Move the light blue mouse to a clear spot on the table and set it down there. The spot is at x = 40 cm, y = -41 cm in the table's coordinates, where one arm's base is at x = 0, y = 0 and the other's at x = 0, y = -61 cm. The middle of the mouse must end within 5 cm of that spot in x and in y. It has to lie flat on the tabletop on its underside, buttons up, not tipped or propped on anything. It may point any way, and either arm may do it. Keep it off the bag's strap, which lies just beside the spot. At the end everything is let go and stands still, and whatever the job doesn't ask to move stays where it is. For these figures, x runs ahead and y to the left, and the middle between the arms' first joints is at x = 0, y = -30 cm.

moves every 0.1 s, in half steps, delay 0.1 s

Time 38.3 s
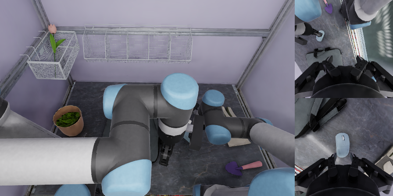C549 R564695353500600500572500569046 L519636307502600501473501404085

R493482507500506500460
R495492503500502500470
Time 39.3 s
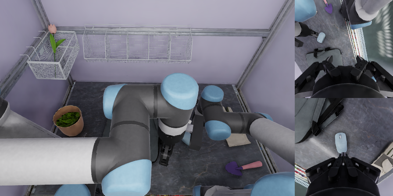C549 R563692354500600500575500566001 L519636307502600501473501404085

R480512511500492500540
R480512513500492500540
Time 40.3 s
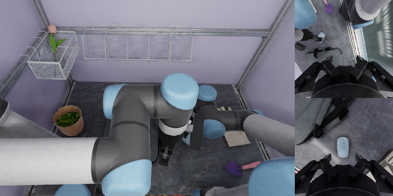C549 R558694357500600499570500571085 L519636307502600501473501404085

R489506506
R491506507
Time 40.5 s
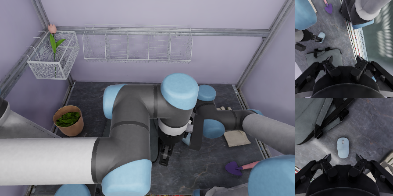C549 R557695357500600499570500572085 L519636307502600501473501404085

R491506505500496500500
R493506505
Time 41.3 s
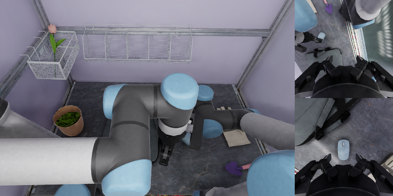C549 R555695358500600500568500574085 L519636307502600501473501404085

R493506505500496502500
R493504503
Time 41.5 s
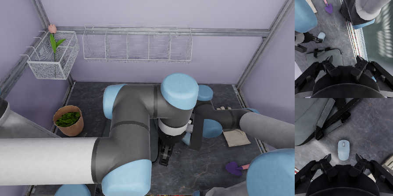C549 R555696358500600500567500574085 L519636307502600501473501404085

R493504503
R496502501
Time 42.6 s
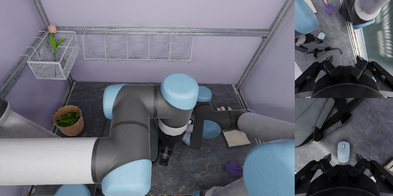C549 R554698359499600500567500574085 L519636307502600501473501404085

R501530496
R501528496
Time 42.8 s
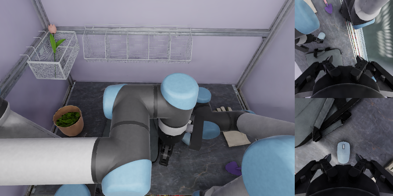C549 R554700360499600500567500574085 L519636307502600501473501404085

R501526496
R501526494
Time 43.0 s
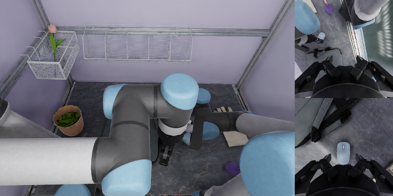C549 R554702360499600500568500574085 L519636307502600501473501404085

R501524494
R501522494
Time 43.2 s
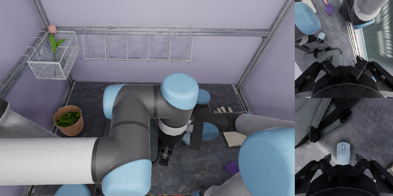C549 R554703360499600500568500573085 L519636307502600501473501404085

R501520494
R501516494
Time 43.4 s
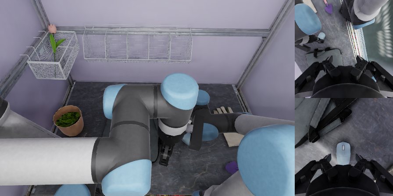C549 R554704360499600500568500573085 L519636307502600501473501404085

R501514494
R501514494
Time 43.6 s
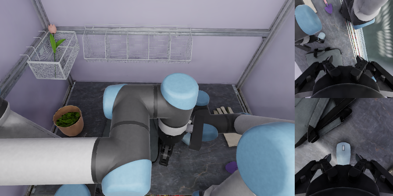C549 R554705360499600500568500573085 L519636307502600501473501404085

R501514494
R501514494
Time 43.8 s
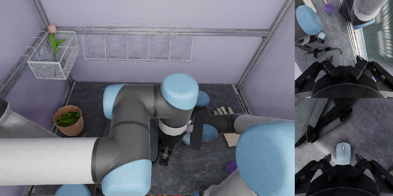C549 R554706360499600500568500573085 L519636307502600501473501404085

R501512494
R501512494
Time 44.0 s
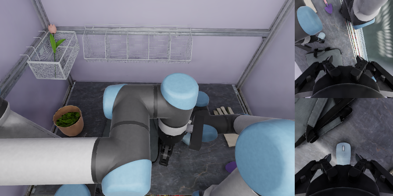C549 R554706360499600500568500573085 L519636307502600501473501404085

R501512494
R501512494
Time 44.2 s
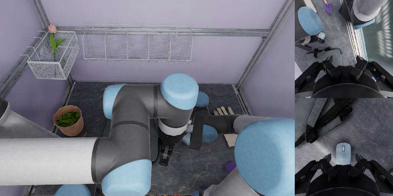C549 R554707360499600500568500573085 L519636307502600501473501404085

R501512494
R501512494
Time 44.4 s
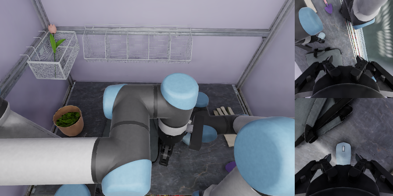C549 R554707360499600500568500573085 L519636307502600501473501404085

R501512494
R501512494
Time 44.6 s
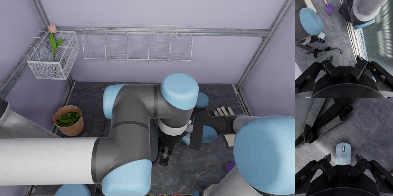C549 R554708360499600500568500573085 L519636307502600501473501404085

R501512494
R501510494
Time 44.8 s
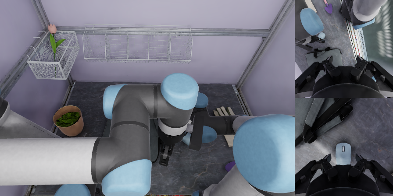C549 R554708360499600500568500573085 L519636307502600501473501404085

R501508494
R501506494
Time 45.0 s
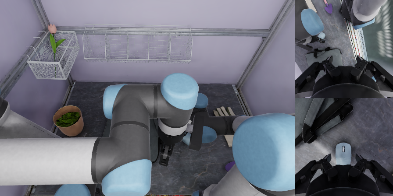C549 R554709360499600500568500573085 L519636307502600501473501404085

R501504494
R501502496
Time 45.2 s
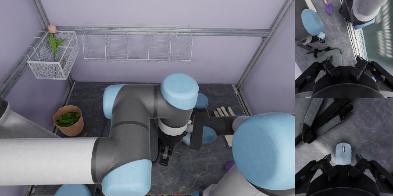C549 R554709360499600500568500573085 L519636307502600501473501404085

hold
hold
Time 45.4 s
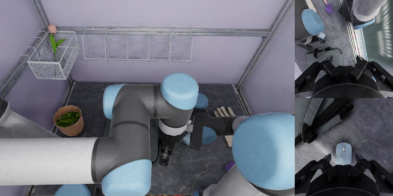C549 R554709359499600500568501573085 L519636307502600501473501404085

hold
hold
R500500500500500500460
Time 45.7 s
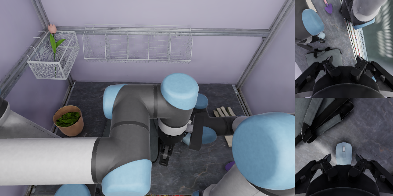C549 R554709359500600499568501573085 L519636307502600501473501404085

R500500500500500500460
R500500500502500500460
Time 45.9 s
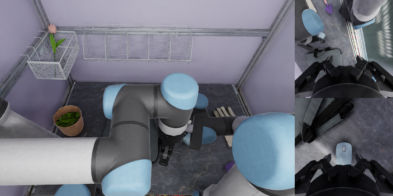C549 R554709359500600499568501573085 L519636307502600501473501404085

hold
R500500500502500500460
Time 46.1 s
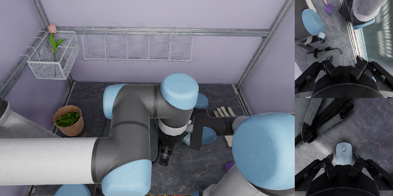C549 R554709359500600499568501573064 L519636307502600501473501404085

R500498502500500500460
R500498500500500500460
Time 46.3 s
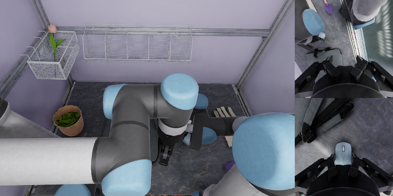C549 R554709359499600500568500573052 L519636307502600501473501404085

R500498500500500500460
R500500500500500500460
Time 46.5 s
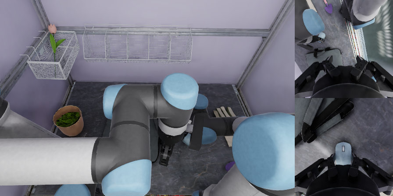C549 R554709359499600500568501573052 L519636307502600501473501404085

R500500502
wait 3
R496480510500502500490
R495462515500504500490
R491452531500518500490
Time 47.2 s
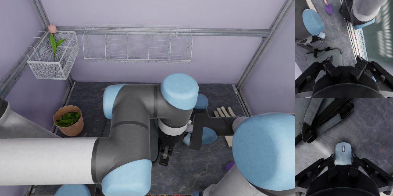C549 R554709359500600500568501573052 L519636307502600501473501404085

R489450543500532500490
R489460543500536500490
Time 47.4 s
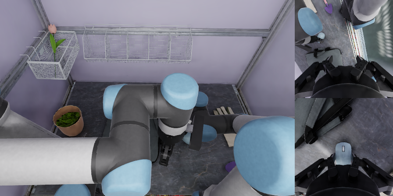C549 R554706360500600499570501571052 L519636307502600501473501404085

R489470541500534498490
R490478535500530498490
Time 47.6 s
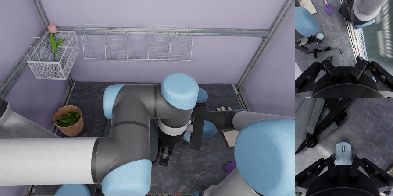C549 R553704363500600499575501566052 L519636307502600501473501404085

R491486529500524500490
R494490525500520500490
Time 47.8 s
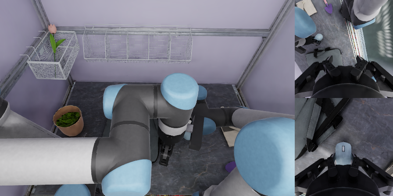C549 R552702365500600499580500561052 L519636307502600501473501404085

R494492521500518500490
R495494517500514500490
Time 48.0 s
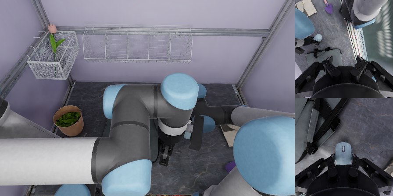C549 R552702367500600499582500557052 L519636307502600501473501404085

R495494515500512500490
R495496515500512500490
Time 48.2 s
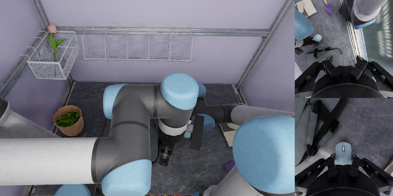C549 R552701368500600499584500554052 L519636307502600501473501404085

R496496513500512500490
R496498513500510500490
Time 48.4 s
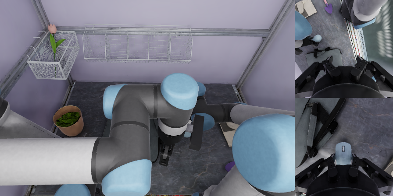C549 R552701369500600499585500552052 L519636307502600501473501404085

R496498512500510500490
R498498512500508500490
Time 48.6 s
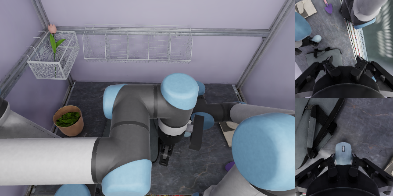C549 R551701369500600499587500550052 L519636307502600501473501404085

R498498510500508500490
R498498510500508500490
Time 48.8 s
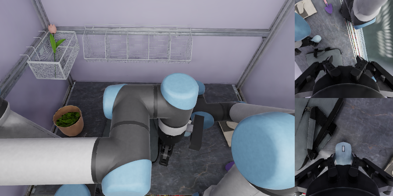C549 R551701370500600499587500549052 L519636307502600501473501404085

R498498510500506500490
R496498510500506500490
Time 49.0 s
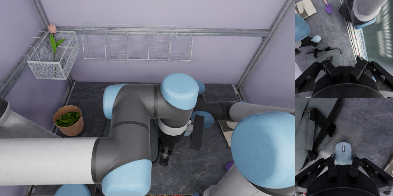C549 R551701370500600499588500547052 L519636307502600501473501404085

R496498510500506500490
R496498510500506500490
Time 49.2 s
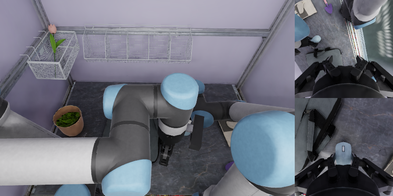C549 R551701371500600499589500546052 L519636307502600501473501404085

R496498510500506500490
R498498510500508500490
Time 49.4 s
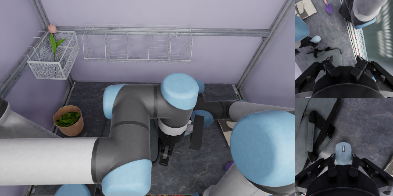C549 R551700371500600499589500545052 L519636307502600501473501404085

R498498510500508500490
R499498508500506500490
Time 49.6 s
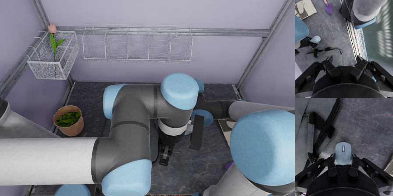C549 R551700372500600499590500544052 L519636307502600501473501404085

R499500506
R499500504
